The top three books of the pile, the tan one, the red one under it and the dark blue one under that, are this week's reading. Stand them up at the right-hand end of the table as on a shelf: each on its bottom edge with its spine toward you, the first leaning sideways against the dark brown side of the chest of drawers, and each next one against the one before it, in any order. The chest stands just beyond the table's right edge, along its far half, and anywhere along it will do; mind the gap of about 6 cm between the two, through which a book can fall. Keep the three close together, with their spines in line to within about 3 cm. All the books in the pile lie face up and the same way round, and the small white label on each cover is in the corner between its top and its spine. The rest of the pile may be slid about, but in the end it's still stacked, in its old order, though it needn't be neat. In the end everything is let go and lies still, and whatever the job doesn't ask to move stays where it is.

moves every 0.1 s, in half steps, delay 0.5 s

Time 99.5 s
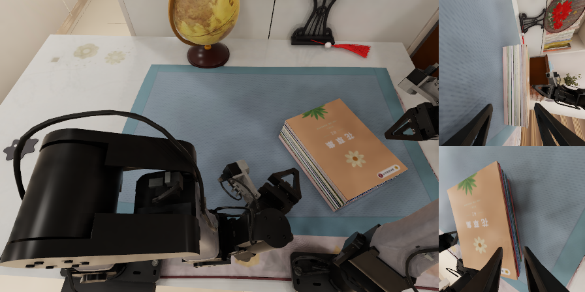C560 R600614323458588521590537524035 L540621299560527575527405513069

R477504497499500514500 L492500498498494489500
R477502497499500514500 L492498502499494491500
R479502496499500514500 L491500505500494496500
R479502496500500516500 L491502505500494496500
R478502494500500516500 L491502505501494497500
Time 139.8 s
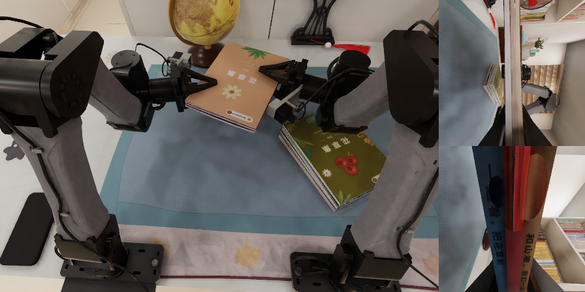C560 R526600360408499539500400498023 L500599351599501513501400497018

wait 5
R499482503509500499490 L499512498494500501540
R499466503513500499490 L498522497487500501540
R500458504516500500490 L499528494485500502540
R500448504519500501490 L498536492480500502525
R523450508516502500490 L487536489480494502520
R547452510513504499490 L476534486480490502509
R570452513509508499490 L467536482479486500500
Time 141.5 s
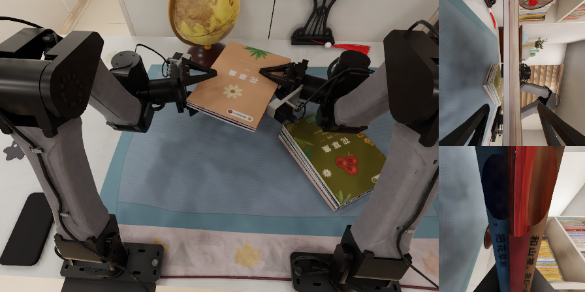C560 R530601361410500543500400500018 L499600349599501513501400499080

R575440514502520503490 L467522491488480500500
R573440515502520503490 L467522491487482501500
R585440516500524504490 L476520495487484501500
R590438515500528507490 L485520497488488500500
R573436511502522508490 L488526495486490499500
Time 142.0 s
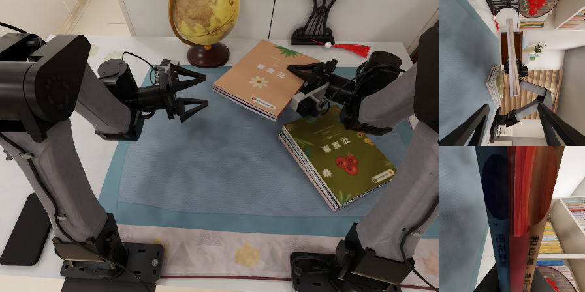C560 R547603365417504556501400509018 L493601347598501520501400500080

R576434507502524511490 L490528494486492499500
R580434503503528512490 L490530494484492500500
R562434499506520510490 L491530496483492498500
R567432496506524510490 L488532495481492499500
R562434495506522510490 L488532495481492499500
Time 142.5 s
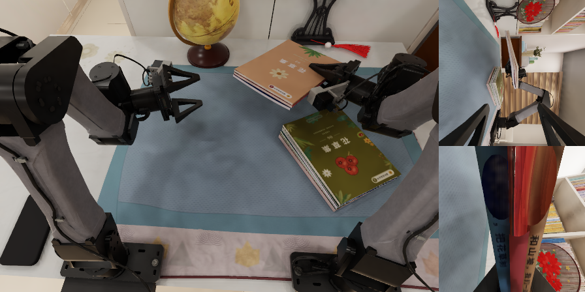C560 R563603368429507570507402517018 L491600347597501525501400499080

R560434491508520509490 L491532496481492499500
R542436489508514507490 L491532496481492499500
R535438489510512506490 L491532496481492499500
R528438489509510504490 L491534496481492499500
R528438489511508503490 L491534496481492499500
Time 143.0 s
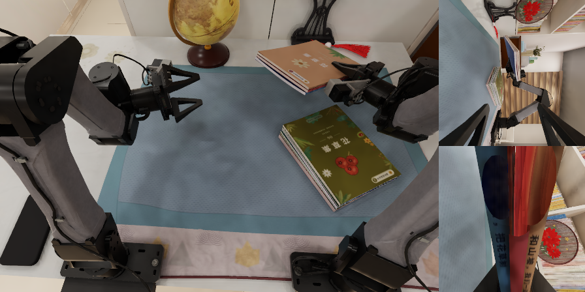C560 R576603370442509581517404522018 L491599347597501525501400498080

R527436487511508503490 L491530496484492500500
R525436488513506502490 L490528499484492500500
R521434488514506501490 L490528499484492500500
R519432489514504501490 L490526499484494500500
R519430489516504500490 L492526498484494500500
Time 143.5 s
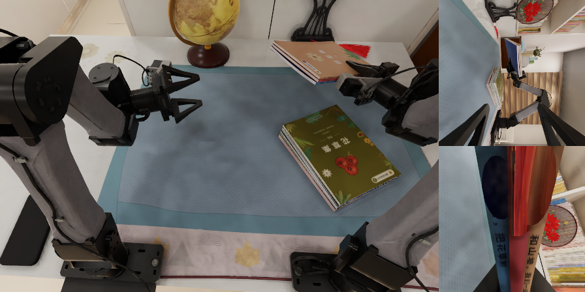C560 R583603370451510586524406525018 L490600347597501525501400499080

R516430488516502500490 L492526498484494500500
R510430490518500499490 L492526498484494500500
R506428490520498498490 L492526498484494500500
R501426490521498497490 L492526498484494500500
R501426490520496495490 L495524499486496499500
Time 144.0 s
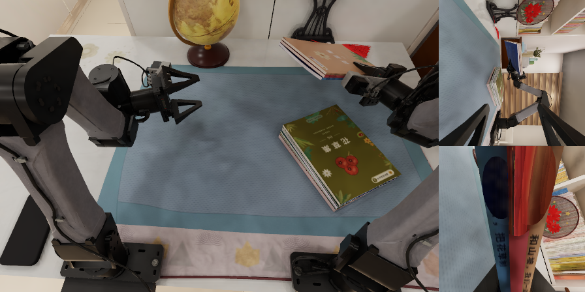C560 R588604370456512589528408526018 L490600347597501526501400499080

R501426490520496495490 L497518499490498499500
R499426491522496494490 L500512500493498500500
R499426491522496494490 L500512500493498500500
R499426491522496494490 L500512500493500500500
R499424491522496494490 L500512500
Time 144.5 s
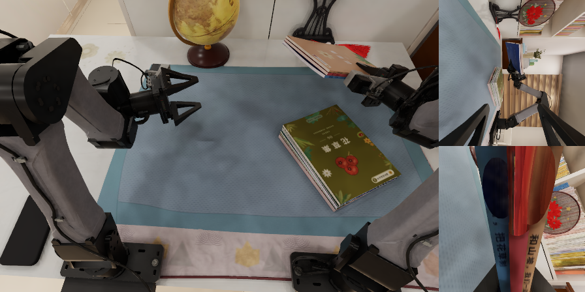C560 R589604370458513590530409527018 L489601346596502528501400503080

R498424489522496494490 L499510498
R498424489522496494490 L500510500
R498424489522494494490 L500510500
R498426489522494494490 L501510497
R498426489522494494490 L502510499
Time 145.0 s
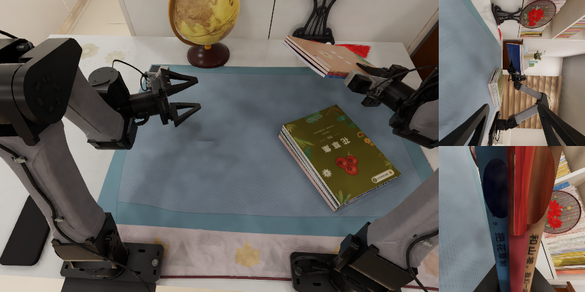C560 R590605370458513590530409527018 L489602347596502528501400504080

R498426489522494494490 L500510500
R498426489522494494490 L499510498
R498426489522494494490 L502510499
R497430490522494494490 L502510499
R493446492519494494490 L501510497
R491466496515494494490 L501510497
R494480497511496496490 L500510500
R494484497510496497490 L502510499
R495482499510496494490 L501510497
R495482499510498494490 L501510497
R497482499510498494490 L502510499
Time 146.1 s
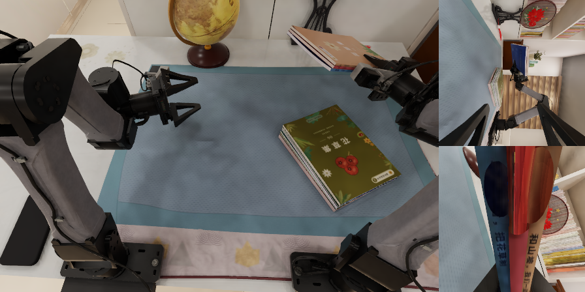C560 R590597369458508590530407523018 L489602347596502528501400504080

R497482499510498494490 L502510499
R524490498508508507490 L501510497
R550498494504516519490 L501510497
R575508494501526530490 L501510497
R588522496497530539490 L502510499
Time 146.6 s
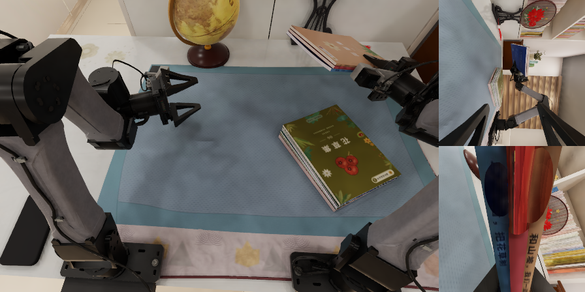C560 R590598369457508590530408523018 L489602347596502528501400504080

R589536498493532543490 L502510499
R590542499491534544490 L502510499
R594536499493536543490 L502510499
R598530502494538542490 L501510497
R600526502497534543490 L501510497
R600518502500532544490 L502510499
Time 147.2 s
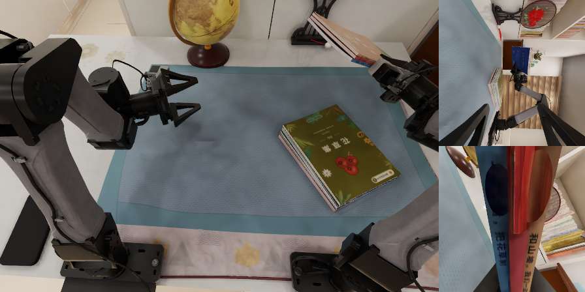C560 R601598367467504594549416521018 L489602347596502528501400504080

R602506501506528543490 L502510499
R601498500511524542490 L500510500
R601492500515522542490 L501508497
R597492497515520542490 L502508499
R595488496515518542490 L500508500
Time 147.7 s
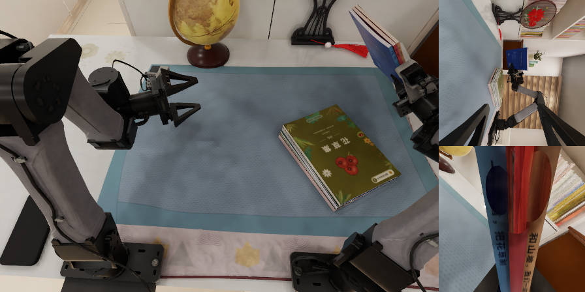C560 R616606364484508598577439518018 L489602347596502528501400504080

R592486496517516541490 L500508500
R591486494516516539490 L502508499
R588488493517514538490 L501508497
R580500491516512537490 L502508499
R572512493515508535490 L502508499
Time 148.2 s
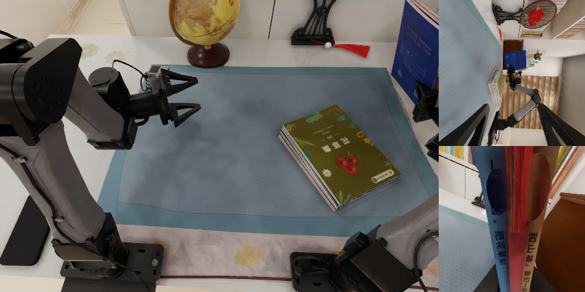C560 R634609361496505600595470505018 L489602347596502528501400504080

R556532493514504533490 L501508497
R545544495512502530490 L500508500
R532548495510502526490 L499508498
R521544497509502520490 L502508499
R515552498503502517490 L502508499
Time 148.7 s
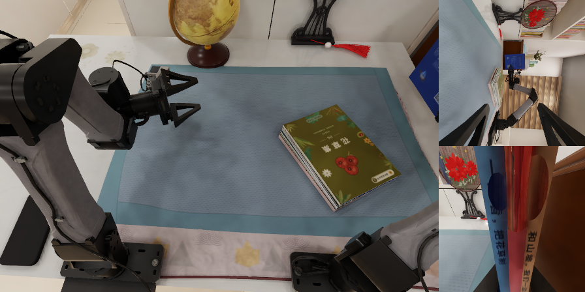C560 R650610358506503600600505494018 L489602347596502528501400504080

R511550498501502509490 L502508499
R508558498499502510490 L499508498
R506566499496502509490 L502508499
R505572497494502510490 L501506497
R503576498493504511490 L499506498
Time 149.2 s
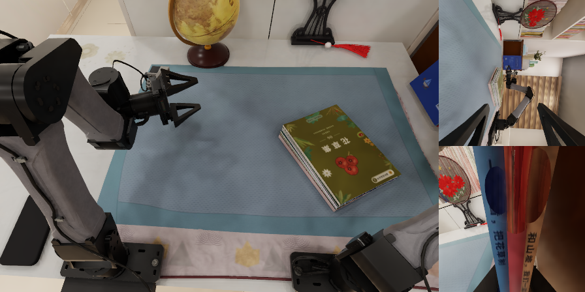C560 R656617357506500600595530494018 L489602347596502528501400504080

R502582496493504511490 L500506500
R501586497491504512490 L502506499
R501590497490504515490 L501506497
R501594497488504516490 L499504498
R501592497489504513490 L500504500
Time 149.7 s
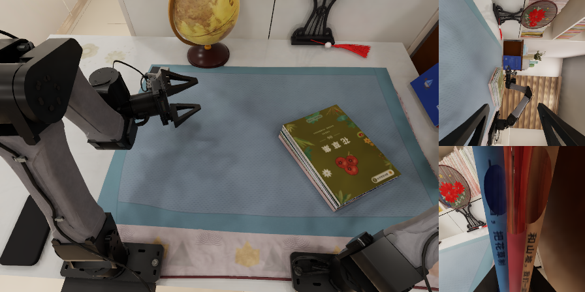C560 R657617356506499600593535495018 L489602347596502528501400505080

R499592498486504512490 L502504499
R499590498486504512490 L499504498
R499590498486504512490 L499504498
R499590498486504512490 L501504497
R499590498486504512490 L502504499
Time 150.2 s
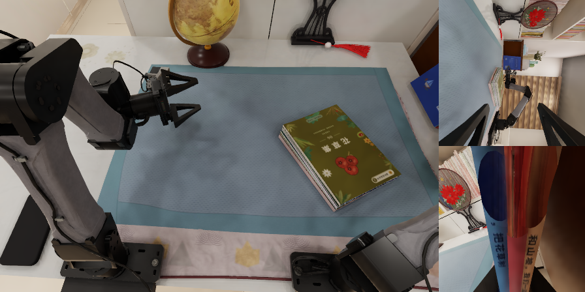C560 R657618356506498600593537495018 L489602347596502528501400505080

R499590498486504512490 L500504500
R499590498486504512490 L499504498
R498588497487504514490 L500504500
R497586495486506515490 L500504500
R496584493486506515490 L502504499
R496584493484506516490 L500504500
R498584492484506516490 L499504498
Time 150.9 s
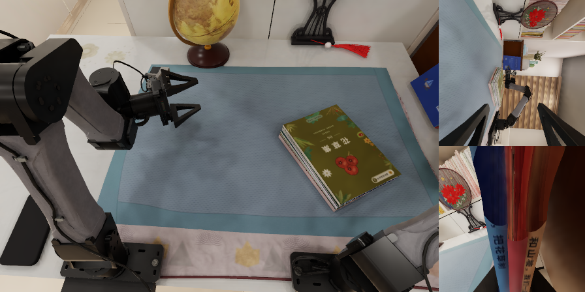C560 R658618356505497600593537497018 L489602347596502528501400505080

R496584493484506516490 L501504497
R496584493486506515490 L501504497
R496582493486506515490 L499504498
R496582493486506515490 L502504499
R496584493484506516490 L502504499
R496584493484506516490 L499504498
R496584493484506516490 L499504498
R496582493486506515490 L502504499
R498582492486506515490 L502504499
R498582492486506515490 L501504497
R496584493484506516490 L499504498
R496584493484506516490 L502504499
R497564495488504511537 L502504499
R498542497492504507537 L500504500
R496532470492504507528 L499504498
R498506444496504505500 L500504500
R494492421497502502500 L501504497
R494464409497500495500 L502504499
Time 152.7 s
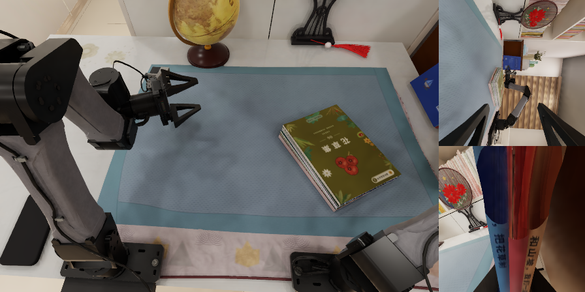C560 R658619356504497600593536497025 L489602347596502528501400505080

R475438413494496485500 L501504497
R460422419488492475500 L499504498
R446414422479490468500 L501504497
R439418422472490463500 L502504499
R450454446477492476500 L501504497
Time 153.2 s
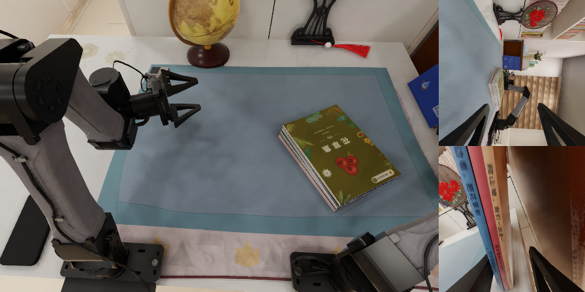C560 R658625346509503600590542491053 L489602347596502528501400505080

R460494470482492489500 L499504498
R468530488489492504500 L500504500
R470536492493494511500 L502504499
R474524494495494507500 L501504497
R476516495497494506500 L501504497
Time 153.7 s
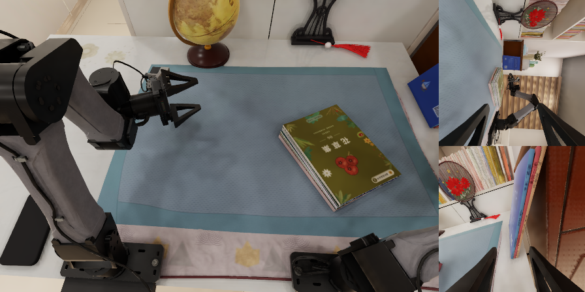C560 R654605331510510599597521488053 L489602347596502528501400505080

R479514496499494505500 L501504497
R480510498499494505500 L502504499
R480508498500496504500 L501504497
R482508497500496504500 L500504500
R482508497500496504500 L502504499
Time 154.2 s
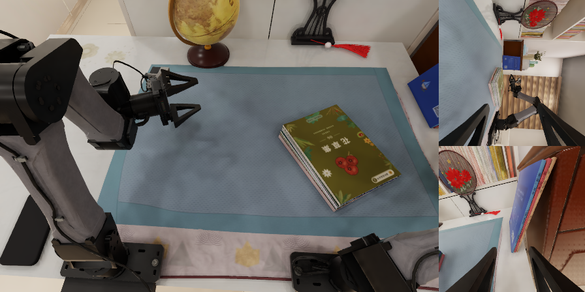C560 R652607330509515598597520488053 L489602347596502528501400505080

R482508497500496504500 L502504499
R482508497500496504500 L500504500
R482508497500496504500 L502504499
R482508497500496504500 L501504497
R485504497 L501504497
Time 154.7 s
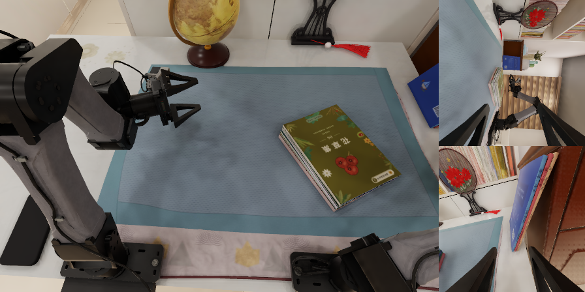C560 R652608330508516598597520489053 L489602347596502528501400505080

R488500500 L501504497
R493498500 L501504497
R496496500 L502504499
R497496499 L500504500
R498494501
R498496501
R498496501
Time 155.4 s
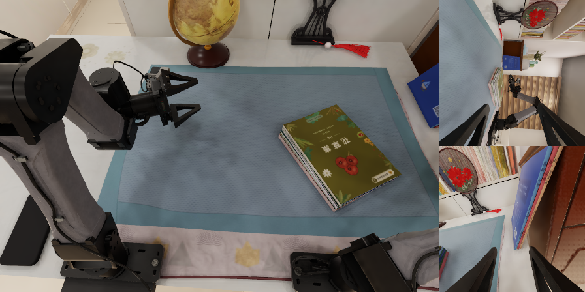C560 R650610329507516598597522490053 L489602347596502528501400505080

R498496501
R498496501
R498494501
R497496499
R498496501
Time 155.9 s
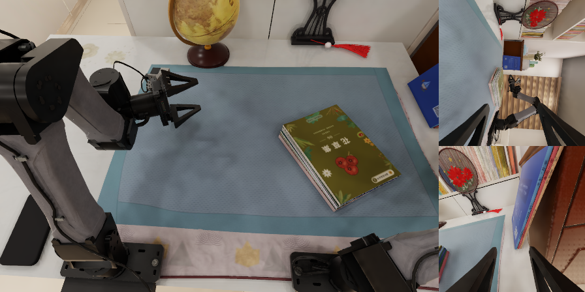C560 R650610329507516598597522490053 L489603347596503528501400506080

R498496501
R498496501
R500496500
R500496500
R500496500
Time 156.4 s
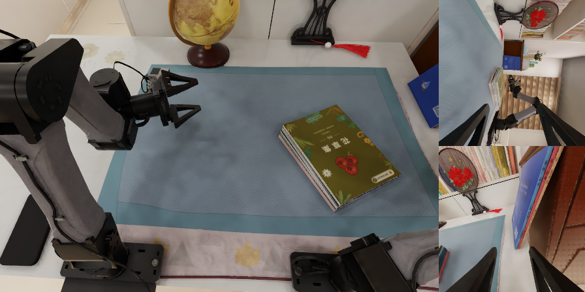C560 R650610329506516599597522490053 L489603347596503528501400506080

R498496501
R498496501
R500496500
R500496500
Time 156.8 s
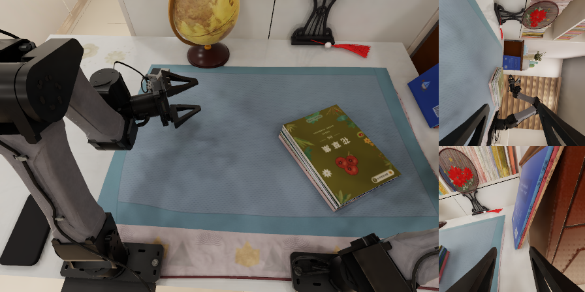C560 R650610329506516599597522490053 L489603347596503528501400506080

done
